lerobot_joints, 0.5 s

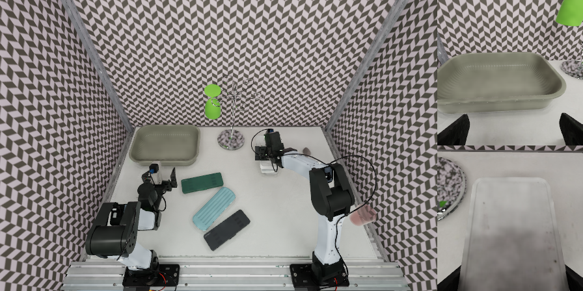R joints 17 118 82 -12 12 12, 521 -179 69, 68 0 -74, 1 -100 1, 88. L joints 2 90 15 68 5 0, 381 303 121, 99 -6 -13, -6 -100 2, 93. Camera -117 57 897, 63 0 -77, 0 -100 0
{"right_j1.pos": 17.2, "right_j2.pos": 118.4, "right_j3.pos": 81.8, "right_j4.pos": -12.2, "right_j5.pos": 11.5, "right_j6.pos": 12.5, "right_grip.pos": 95, "left_j1.pos": 1.7, "left_j2.pos": 90.0, "left_j3.pos": 14.7, "left_j4.pos": 68.2, "left_j5.pos": 5.3, "left_j6.pos": -0.1, "left_grip.pos": 100}

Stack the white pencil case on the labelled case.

{"right_j1.pos": 17.1, "right_j2.pos": 118.7, "right_j3.pos": 81.7, "right_j4.pos": -10.4, "right_j5.pos": 11.1, "right_j6.pos": 11.5, "right_grip.pos": 50, "left_j1.pos": 1.7, "left_j2.pos": 90.0, "left_j3.pos": 14.7, "left_j4.pos": 68.2, "left_j5.pos": 5.3, "left_j6.pos": -0.1, "left_grip.pos": 100}
